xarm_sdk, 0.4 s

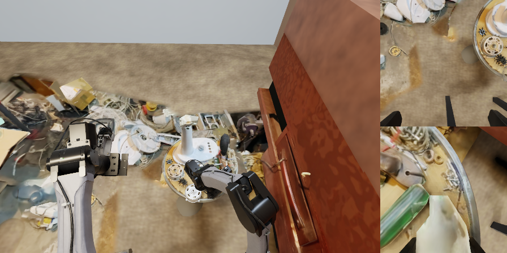R 321 -128 22, 30 -49 -82, -84 -54 1, 49. L 272 273 311, 46 -2 -89, 0 -100 2, 92. Camera -62 26 893, 66 -3 -75, -2 -100 2
right.set_servo_cartesian([321.4, -128.0, 21.6, 179.4, -34.9, -57.1])
right.set_gripper_position(452)
left.set_servo_cartesian([271.8, 273.2, 311.0, 178.6, -27.6, 0.8])
left.set_gripper_position(850)

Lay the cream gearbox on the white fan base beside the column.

right.set_servo_cartesian([320.2, -127.8, 55.0, 178.8, -35.0, -51.9])
right.set_gripper_position(356)
